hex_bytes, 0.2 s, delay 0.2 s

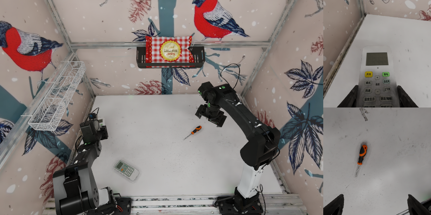R 251 686 483, 10 99 14, 83 -1 -55, 92. L -352 764 483, -20 58 79, 97 3 22, 55. Camera 884, 0 77 64, 100 0 0

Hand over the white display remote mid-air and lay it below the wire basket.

80080080080080080000A7137528FD7F77FD80AD9B
